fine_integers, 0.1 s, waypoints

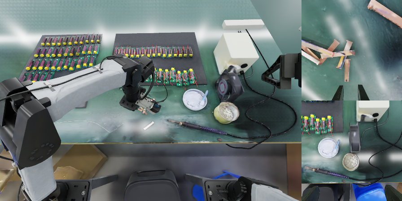R 279 -352 304, 47 0 -89, 0 -100 0, 92. L 323 52 43, -3 2 -100, -90 43 3, 22. Camera 85 -27 573, 44 2 -90, 0 -100 -2
27930,-35163,30448,-30489,86,-7521,9220,32256,5164,4260,16638,-26478,-502,2155

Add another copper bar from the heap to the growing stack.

27930,-35160,30469,-30484,86,-7532,9220,33089,5036,4889,16548,-26732,25,2236
